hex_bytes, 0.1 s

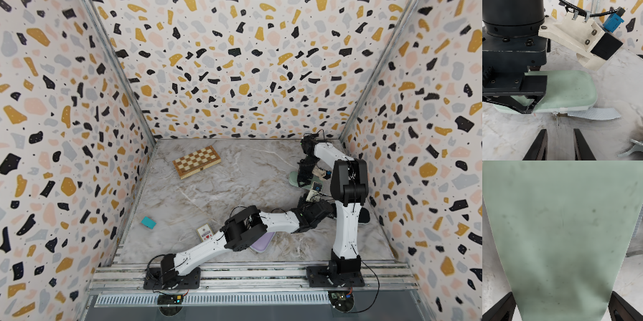R 320 833 585, -4 100 0, -29 -1 -96, 86. L 337 808 479, 32 33 89, 95 -4 -32, 25. Camera 870, 1 77 64, 100 -1 0

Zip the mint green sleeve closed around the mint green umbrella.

8008008008008008008407FA80F8188097FA804BCC
